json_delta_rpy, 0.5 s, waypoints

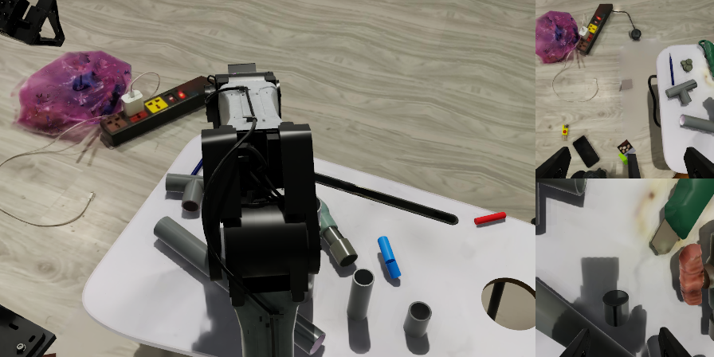R 299 -44 69, 6 1 -100, 62 -78 3, 56. L 276 273 307, 50 -1 -87, 0 -100 2, 95. Camera -207 -337 817, 59 31 -75, 47 -88 0

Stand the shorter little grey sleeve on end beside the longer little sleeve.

{"right": {"position": {"x": -8.9, "y": 4.4, "z": -52.1}, "rotation": {"roll": 0.0, "pitch": 1.9, "yaw": 1.2}}, "left": {"position": {"x": 0.0, "y": 0.0, "z": -0.1}}}
